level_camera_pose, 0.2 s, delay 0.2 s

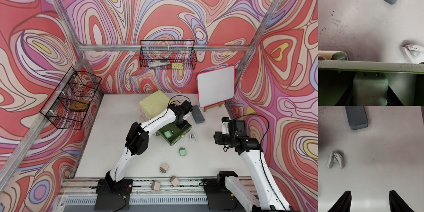R 361 716 360, 1 83 56, 100 1 -3, 51. L 144 774 482, 21 94 27, 66 7 -75, 41. Camera 883, 0 77 64, 100 0 0
R590679340501583556600501497051 L536694371521594527566507425041

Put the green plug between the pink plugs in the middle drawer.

R590679340501583556600501497050 L536694370521594527566507425056
